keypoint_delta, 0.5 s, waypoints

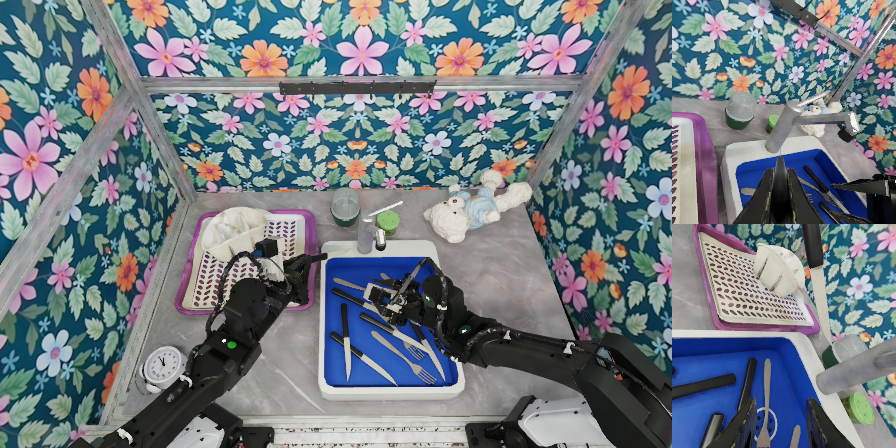R 84 738 398, -73 34 59, 35 -55 76, 36. L -69 638 415, 50 10 86, 82 -39 -43, 10. Camera 892, -1 78 63, 100 1 0

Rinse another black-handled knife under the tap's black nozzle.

R479504487519525508539537516 L465452510454534522467524506
